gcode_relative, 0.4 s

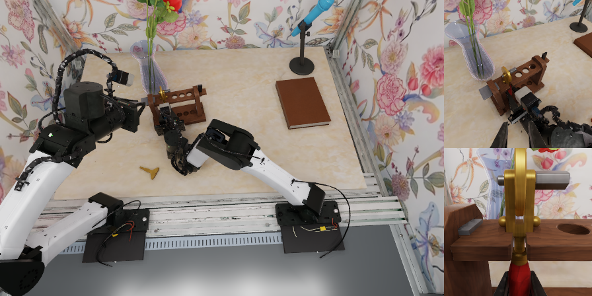R 388 157 77, 97 20 11, 20 -98 -1, 19. L 256 188 271, 78 -36 -51, -41 -91 1, 22. Camera -191 -34 829, 47 -1 -88, -4 -100 -1

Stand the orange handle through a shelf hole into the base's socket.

T1 G91 G1 X-1.3 Y0.8 Z1.1 A0.0 B0.0 C0.0 S36.1
T2 G91 G1 X0.0 Y0.0 Z0.0 A0.0 B0.0 C0.0 S21.7
